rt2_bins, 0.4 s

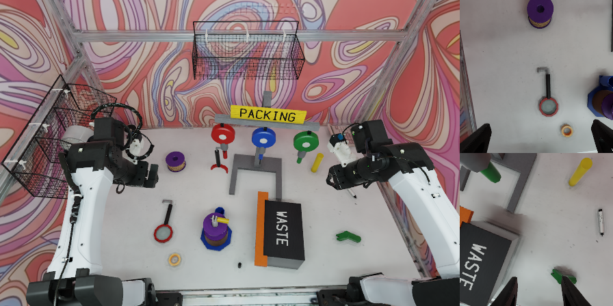R 280 -251 252, 38 13 -92, 26 -96 -3, 42. L 287 317 266, 40 -4 -92, -10 -99 0, 96. Camera -114 67 872, 63 -1 -78, -2 -100 0

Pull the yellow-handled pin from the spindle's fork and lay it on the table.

0 111 202 116 137 110 201 144 128 128 128 128 128 128 0
